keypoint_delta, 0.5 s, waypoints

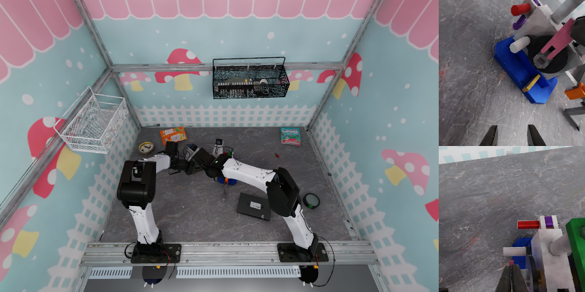R 0 745 522, 14 62 77, 98 -1 -17, 3. L -94 809 508, 84 51 17, 45 -51 -73, 28. Camera 876, 0 78 63, 100 0 0

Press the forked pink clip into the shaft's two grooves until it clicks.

R503507500504503497496503499 L500500500502498497498502504
